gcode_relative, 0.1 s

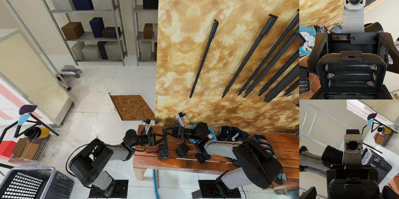R 246 -14 228, 11 99 6, 49 0 -87, 86. L 216 -2 205, 9 -99 5, -48 0 88, 61. Camera -79 67 854, 67 1 -74, 0 -100 -2

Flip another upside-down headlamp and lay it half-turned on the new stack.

T1 G91 G1 X-0.1 Y-1.2 Z0.4 A0.0 B0.0 C0.0 S86.6
T2 G91 G1 X0.0 Y0.7 Z-0.1 A0.0 B0.0 C0.0 S52.2
